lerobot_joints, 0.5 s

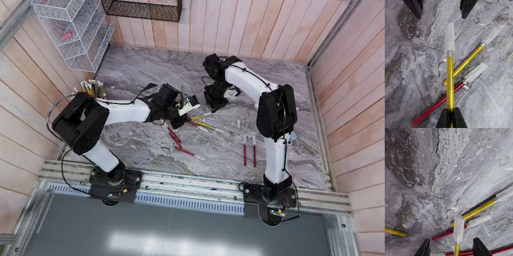R joints 36 121 104 -70 -8 98, 330 -46 90, -4 14 -99, -88 -47 -3, 39. L joints -35 88 42 -5 19 21, 271 49 66, 30 -60 -74, -89 -46 2, 6. Camera -192 -1 850, 47 3 -88, 11 -99 2
{"right_j1.pos": 35.6, "right_j2.pos": 120.9, "right_j3.pos": 103.7, "right_j4.pos": -69.8, "right_j5.pos": -7.6, "right_j6.pos": 97.5, "right_grip.pos": 42, "left_j1.pos": -35.3, "left_j2.pos": 88.2, "left_j3.pos": 42.0, "left_j4.pos": -5.4, "left_j5.pos": 18.8, "left_j6.pos": 20.6, "left_grip.pos": 7}

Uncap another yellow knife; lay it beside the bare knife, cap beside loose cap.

{"right_j1.pos": 36.2, "right_j2.pos": 122.2, "right_j3.pos": 103.2, "right_j4.pos": -69.5, "right_j5.pos": -8.2, "right_j6.pos": 98.1, "right_grip.pos": 43, "left_j1.pos": -35.3, "left_j2.pos": 88.0, "left_j3.pos": 42.6, "left_j4.pos": -4.8, "left_j5.pos": 18.4, "left_j6.pos": 20.9, "left_grip.pos": 0}
